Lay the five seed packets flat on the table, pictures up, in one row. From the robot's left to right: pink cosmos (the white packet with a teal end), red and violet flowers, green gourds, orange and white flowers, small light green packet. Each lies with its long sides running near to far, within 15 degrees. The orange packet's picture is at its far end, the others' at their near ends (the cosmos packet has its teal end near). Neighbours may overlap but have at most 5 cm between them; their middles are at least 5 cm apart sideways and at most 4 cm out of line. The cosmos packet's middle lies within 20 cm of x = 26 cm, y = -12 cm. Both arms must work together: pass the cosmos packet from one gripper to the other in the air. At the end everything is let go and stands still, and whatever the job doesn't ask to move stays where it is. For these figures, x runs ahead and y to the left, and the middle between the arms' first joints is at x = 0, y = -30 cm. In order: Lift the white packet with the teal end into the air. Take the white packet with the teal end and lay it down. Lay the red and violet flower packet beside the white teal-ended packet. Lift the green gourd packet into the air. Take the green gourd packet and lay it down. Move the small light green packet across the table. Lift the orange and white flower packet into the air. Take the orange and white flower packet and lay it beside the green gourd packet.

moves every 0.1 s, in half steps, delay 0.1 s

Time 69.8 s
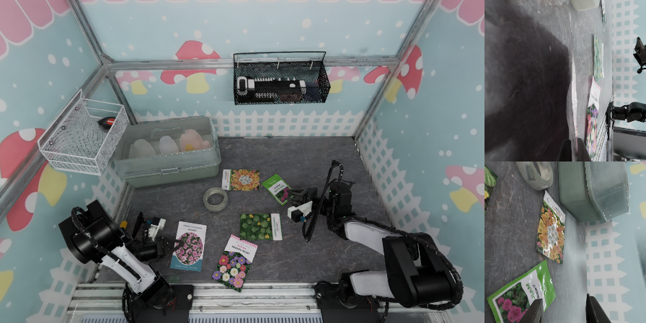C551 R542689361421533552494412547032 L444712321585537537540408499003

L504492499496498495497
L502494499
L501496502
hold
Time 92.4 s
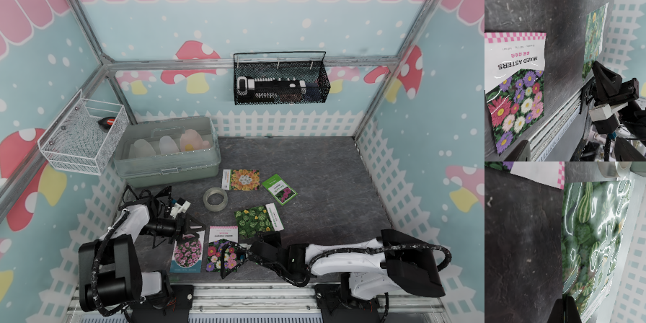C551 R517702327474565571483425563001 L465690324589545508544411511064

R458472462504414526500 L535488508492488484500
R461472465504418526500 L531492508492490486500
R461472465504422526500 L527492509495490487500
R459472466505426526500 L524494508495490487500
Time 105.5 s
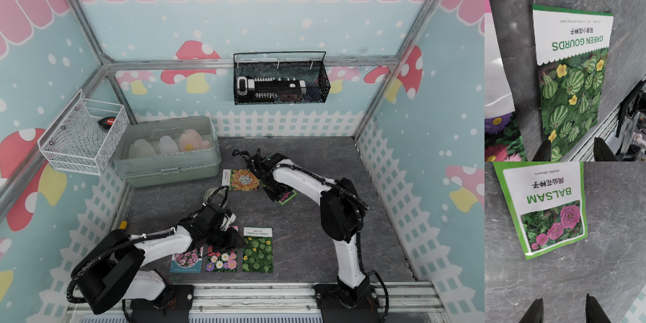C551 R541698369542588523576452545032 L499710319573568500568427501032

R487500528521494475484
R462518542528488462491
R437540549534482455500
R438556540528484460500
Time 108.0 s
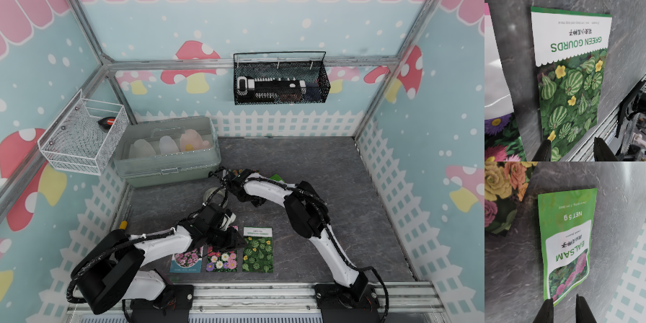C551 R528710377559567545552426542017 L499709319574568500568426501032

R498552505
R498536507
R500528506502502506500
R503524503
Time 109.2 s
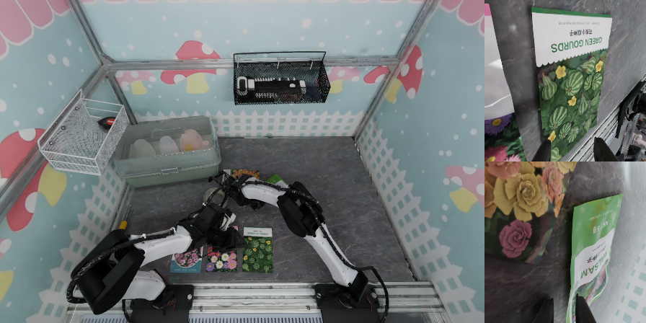C551 R528718378560565546551424541016 L499709319574568500568426501032

R527512515496502506500
R524510512494502507500
R515510507492502507500
R505510502492502507500
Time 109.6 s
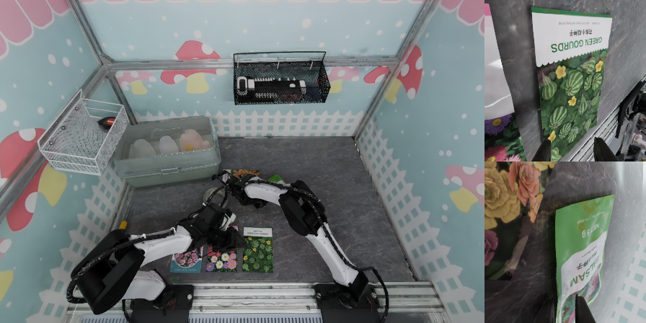C551 R531718380562563547549422540016 L499709319574568500568426501032

R501510497493502509500
R501512497493502509500
R501510497493502509500
R501510497493502509500
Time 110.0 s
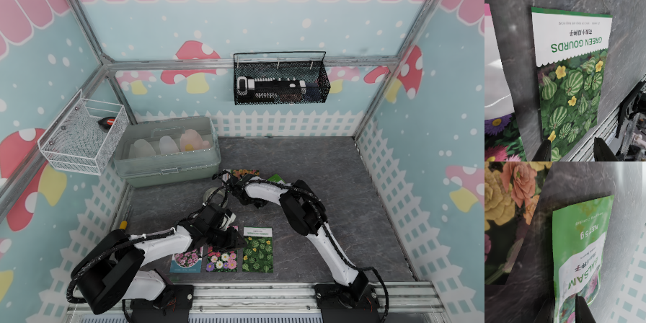C551 R532718380561563547549422540016 L499709319574568500568426501032

R501510497494502507500
R501510497495502504500
R500508496
R500508496
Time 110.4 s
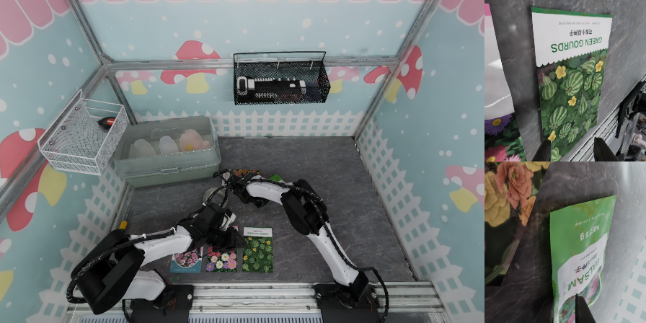C551 R532718380560565546551424541016 L499709319574568500568426501032

R500508496
R500508496
R501508497496502501484
R501506497496502501484
R504498500
R502494499
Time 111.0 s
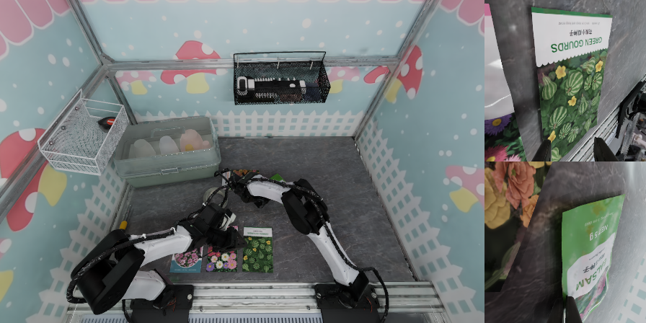C551 R532719380559568544553426542001 L499709319574568500568426501032

R497482499
R497470497
R497448497
R497426499
R499412503
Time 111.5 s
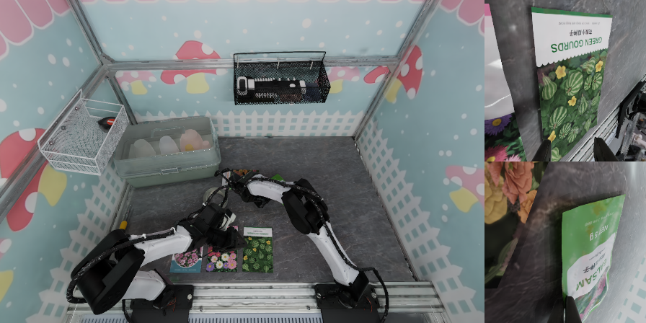C551 R532719380559569542554427543001 L499709319574568500568426501032

R500400506507498497500
R501402508509496496500
R501406508510496498500
R499418509512496498500
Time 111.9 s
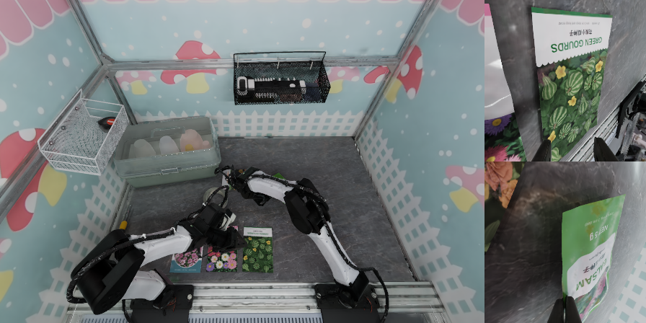C551 R533714379560570540554428545001 L499709319574568500568426501032

R497430510512496498500
R497436510512496498500
R495438510512496498500
R495438510513496500500
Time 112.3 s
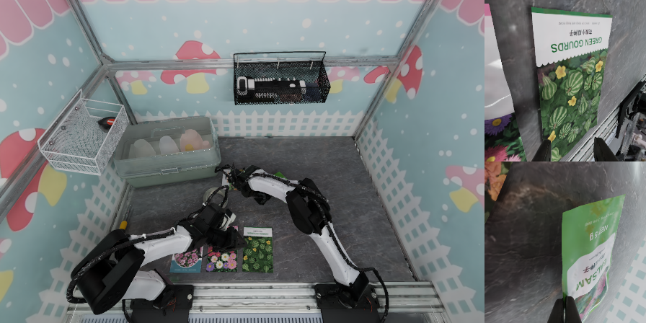C551 R533712379560570539553429546001 L499709319574568500568426501032

R495438510513496500500
R495444510513498500500
R497458510512498498500
R500480506507498495500
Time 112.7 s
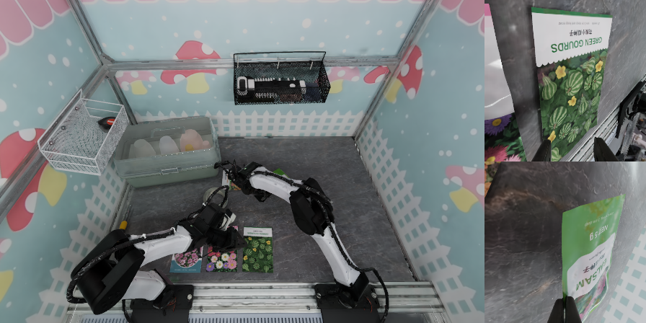C551 R532706380558569542554428543001 L499709319574568500568426501032

hold
R501506497
R499508498
R499508498
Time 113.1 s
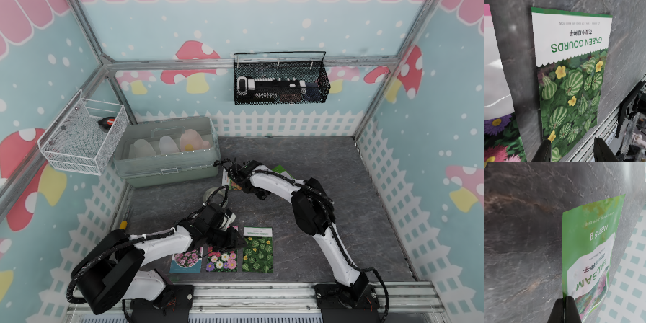C551 R533703381559567544553426542001 L499709319574568500568426501032

R499510496
R499510496
R499510498
R499510498
R502508499
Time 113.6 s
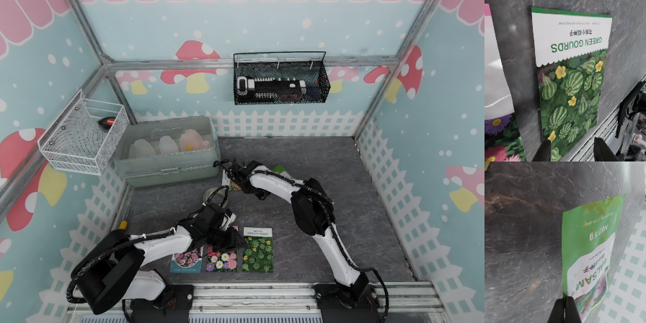C551 R533703381559567544553426542001 L499709319574568500568426501032

R502508499
R515510473501514502500
R530510448504526505500
R551508408504536505500
R564496380505544509500
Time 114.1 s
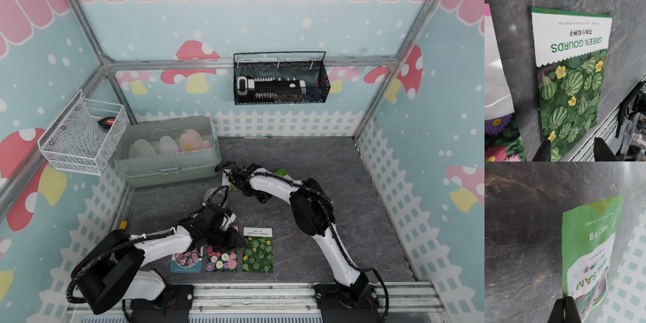C551 R536707376563566540554425539001 L499709319574568500568426501032

R568480368506548511500
R566476368509548512500
R566486368507550512500
R569496365504550509500
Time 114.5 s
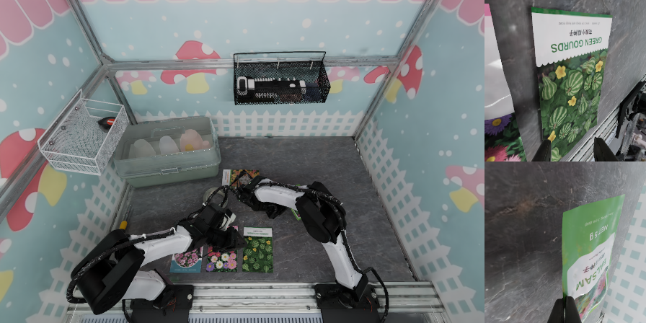C551 R547707357570565529560424526001 L499709319574568500568426501032

R568504368502550510500
R566510368502550510500
R564526375502544510500
R561542383502538510500
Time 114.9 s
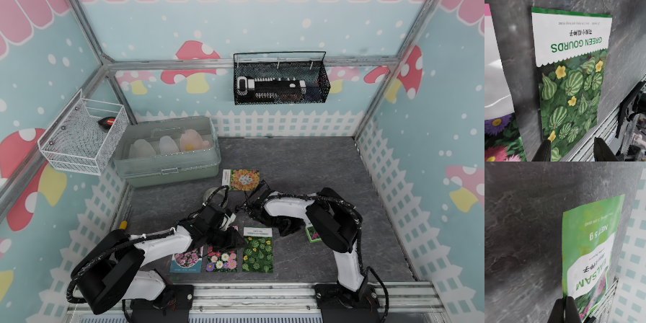C551 R560708337574565515564424512001 L499709319574568500568426501032

R543554415501528508500
R525560446500520506500
R507548472500514506500
R503536480496508501500
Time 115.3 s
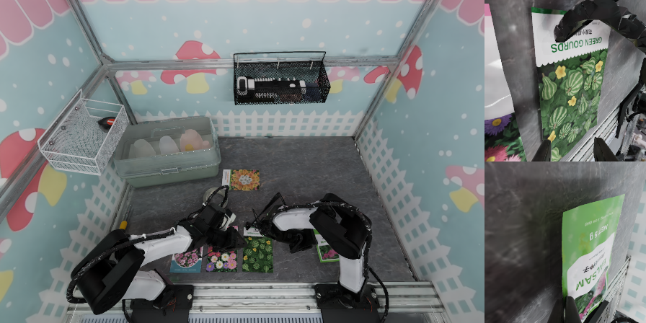C551 R568715324575565507565424504001 L499709319574568500568426501032

R503524484493506498500
R503514486493506498500
R503508486493506498500
R503504486493506498500
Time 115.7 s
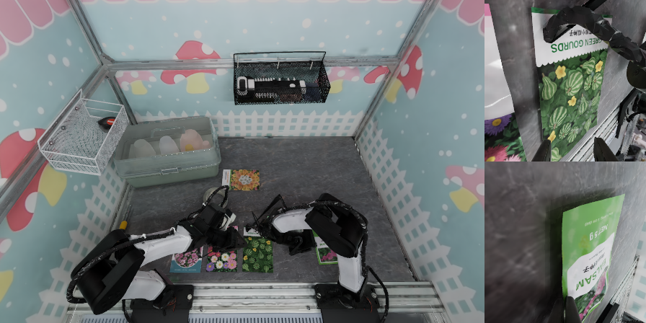C551 R568718324575566506566425503001 L499709319574568500568426501032

R505502485493504498500
R505502485492504496500
R504502488492504496500
R503500490495502498500
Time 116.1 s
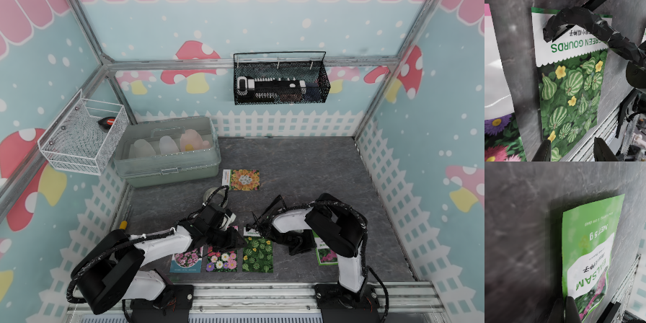C551 R568719323575566505566425503001 L499709319574568500568426501032

R502498495
hold
hold
hold
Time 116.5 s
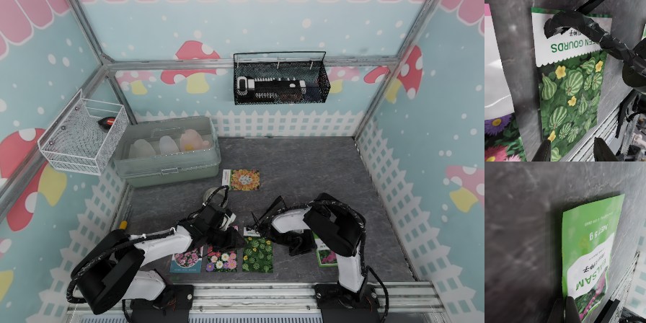C551 R569719322575566503565425504001 L499709319574568500568426501032

hold
hold
R502478495496502495516
R504458488495502491516
R483440494497502497512
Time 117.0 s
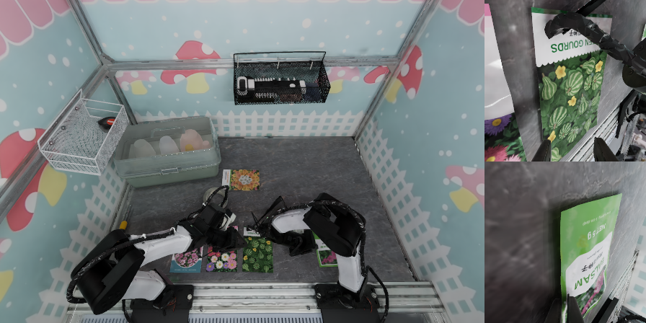C551 R569718321576564502564424505009 L499709319574568500568426501032

R460428502503502507500
R435444544499496537500
R426466577493488560500
R422480604492490580500
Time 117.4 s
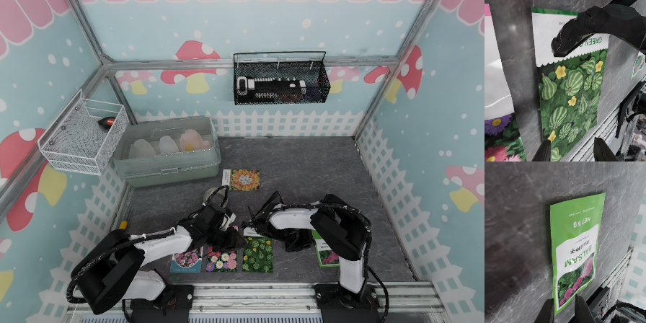C551 R563710324571570501570429506015 L499709319574568500568426501032

R412488623494490592500
R400488632499490599500
R391486637504490601500
R388482640506490602500
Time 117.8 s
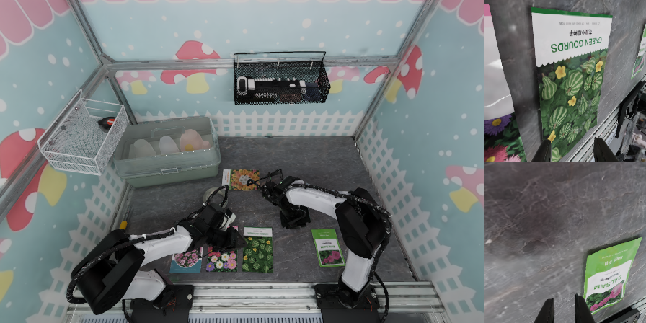C551 R554708340537593495593463505015 L499709319574568500568426501032

R387480643509492603500
R388484645509492603500
R391490643508492602500
R394492645510494601500
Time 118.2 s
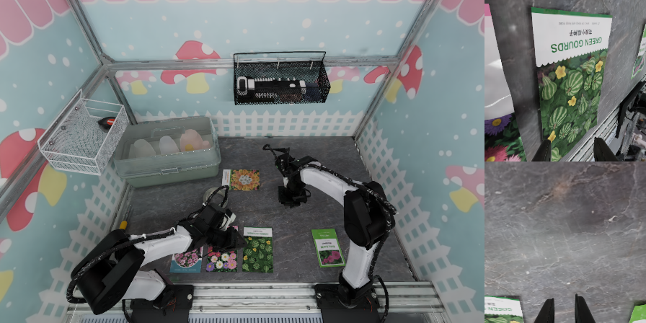C551 R542706359491599495600509500015 L499709319574568500568426501032

R395484648512496600500
R403482650515496597500
R409482650517496596500
R427490630518496581500
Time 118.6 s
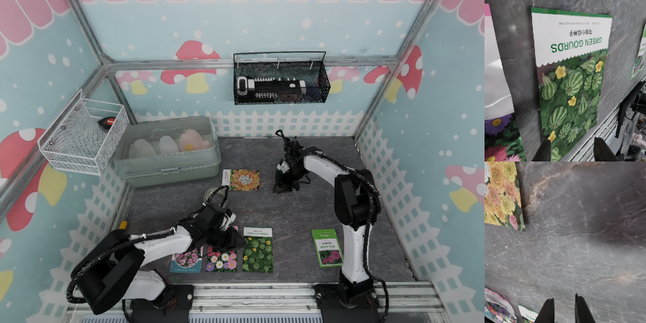C551 R531708379451587494587549495015 L499709319574568500568426501032

R442494614516498566500
R460492586518498547500
R470488569517498534500
R480482550517498523500
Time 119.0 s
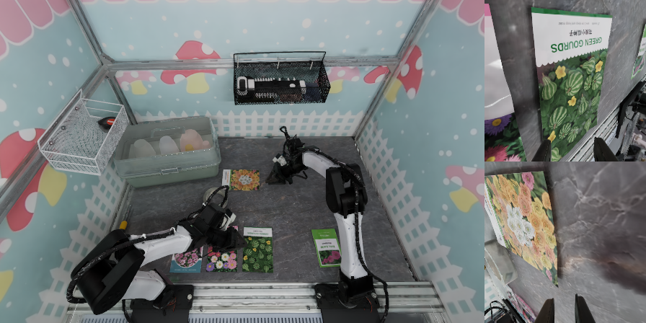C551 R525712391430571495571570492015 L499709319574568500568426501032

R484480542517498517500
R487482535516498513500
R491486533515498511500
R490488531515498511500
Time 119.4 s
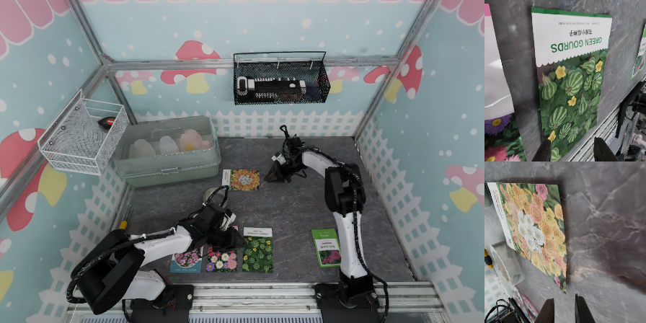C551 R524711393427568496568573493015 L499709319574568500568426501032

R492490531514498510500
R495492526514500508500
R497492520511500507500
R497494514508500504500
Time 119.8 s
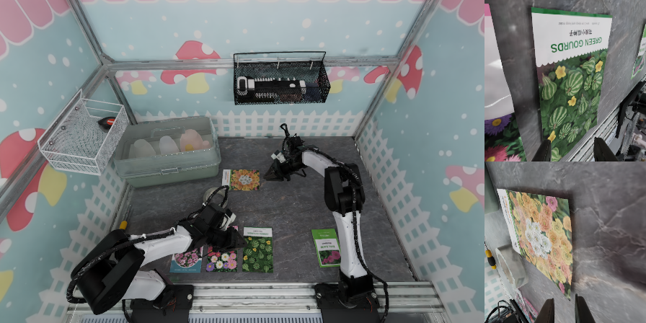C551 R523711396425566498566575496015 L499709319574568500568426501032

R498496505
hold
hold
hold
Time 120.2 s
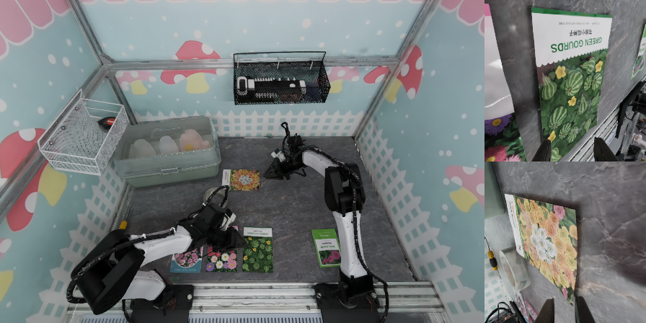C551 R523710397424565500565576498015 L499709319574568500568426501032

hold
R491520499500498500500
R483538500
R483548500
R484552497
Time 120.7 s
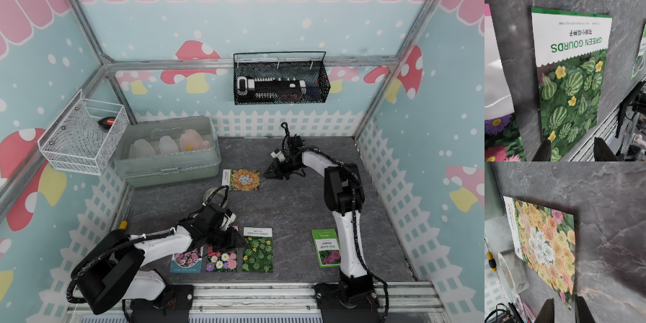C551 R523712398424565501565576499015 L499709319574568500568426501032

R486542492
R488536492
R492528490
R494522489
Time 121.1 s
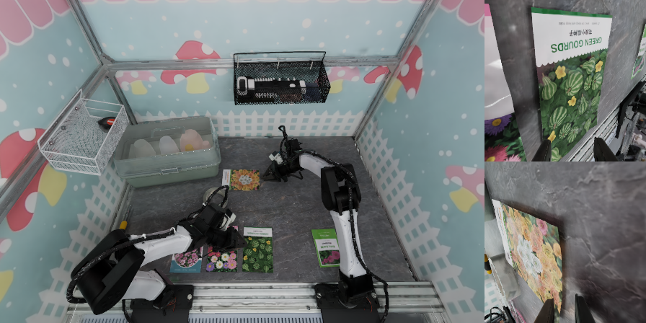C551 R521717399423564501564577500015 L499709319574568500568426501032

R495520487493500498500
R495518487493500498500
R495518487493500498500
R493516488493500498500
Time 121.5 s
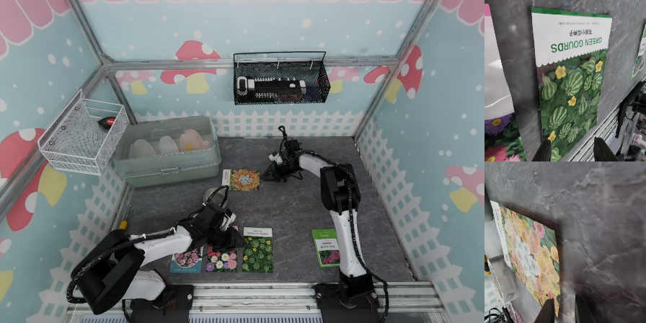C551 R521717399423564501564577500015 L499709319574568500568426501032

R485514489
R479510491
R474510493
R474510495
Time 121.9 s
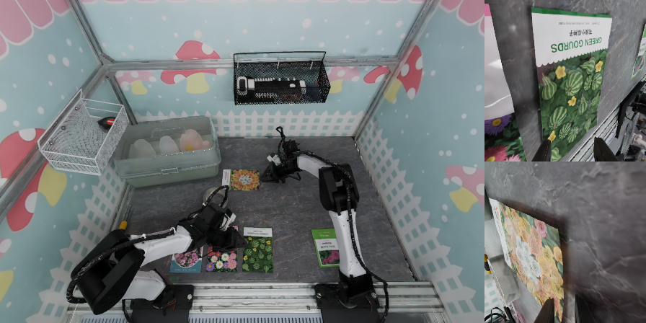C551 R519718398423564500564577499015 L499709319574568500568426501032

R485510499
R494510502
R501510504
R504510505
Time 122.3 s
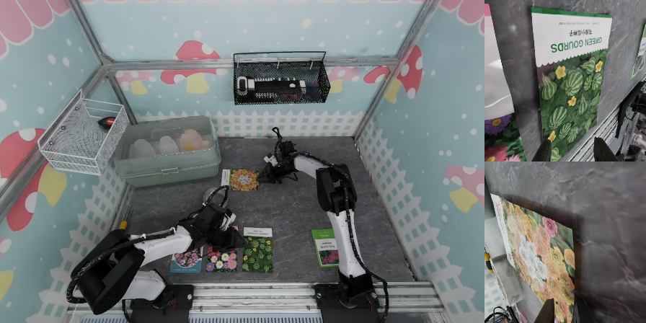C551 R515718397422563499563578499015 L499709319574568500568426501032

R504510505
R504510505
R504510505
R504510505
R503510503
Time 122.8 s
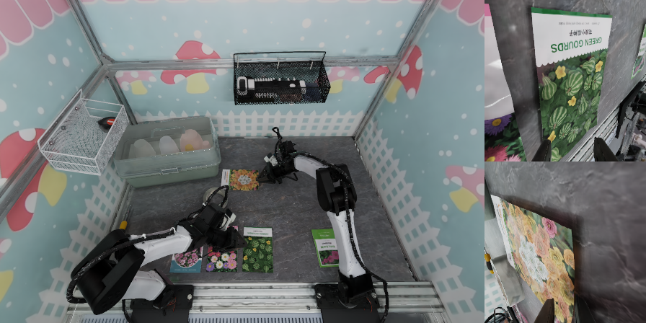C551 R515718397422563499563578499015 L499709319574568500568426501032

R503510501
R504510500
R504508500
R504508499
R504508499
R504508499
R504508499
R504508499
R504508499
R504508499
R502508499
R502506499499500496484
R502506499499500496484
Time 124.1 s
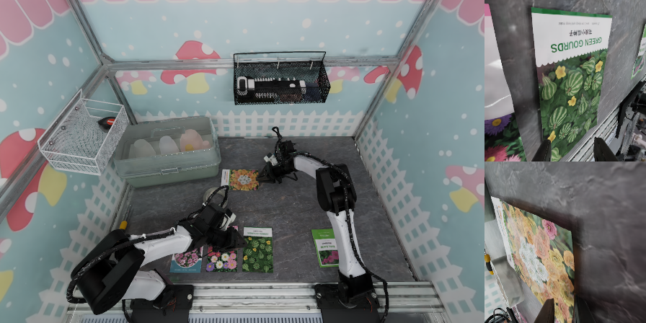C551 R516718398423564499564577499010 L499709319574568500568426501032

R497494497
R495488498
R509478495
R523466493
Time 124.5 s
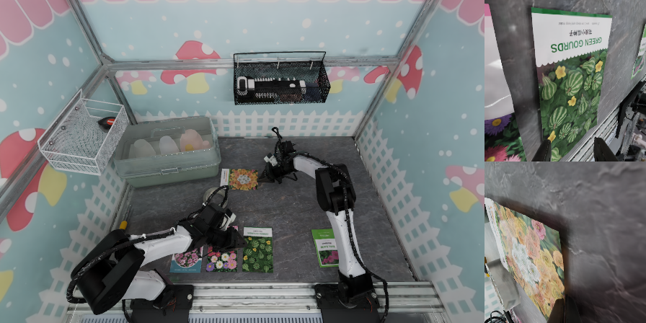C551 R516719398424565500565576499001 L499709319574568500568426501032

R533444492
R540422487
R538406488
R529390493
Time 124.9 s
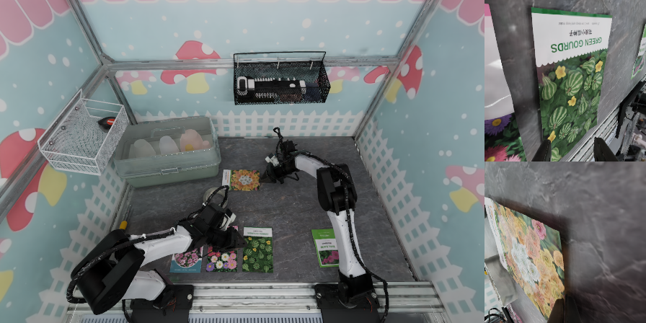C551 R519719397425566498566575498001 L499709319574568500568426501032

R515388499507498508500
R503388503512498508500
R496394506514498514500
R493396511516498515500
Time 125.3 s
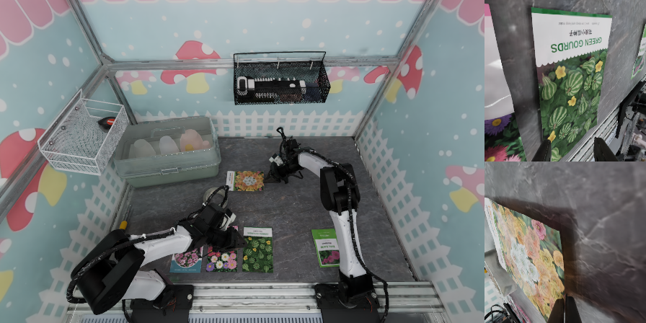C551 R522717395428570495570571493001 L499709319574568500568426501032

R492398514517498517500
R492400514517498517500
R490400514517498517500
R490400514517498517500
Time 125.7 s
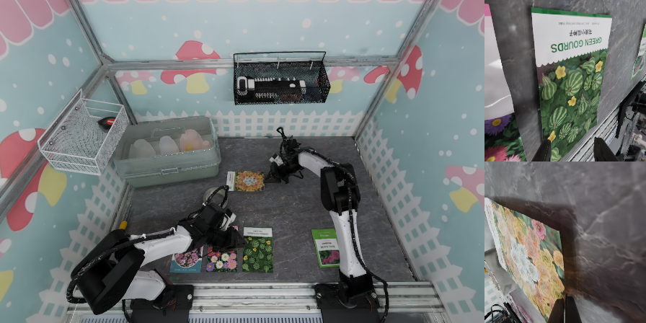C551 R523716395429570494570571493001 L499709319574568500568426501032

R490404514517498517500
R490420512515498516500
R489446506511496513500
R492478501503496507500
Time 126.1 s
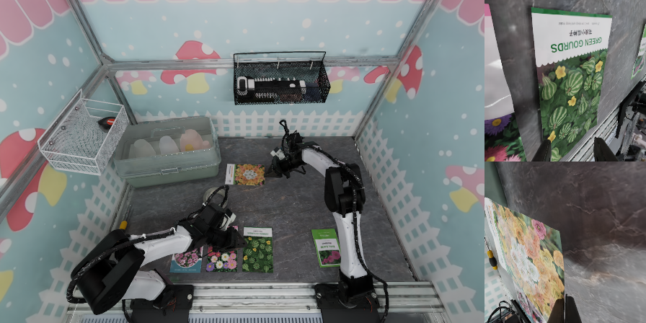C551 R522705397425567499567575498001 L499709319574568500568426501032

R497502497
R499510496
R501516497
R501516497
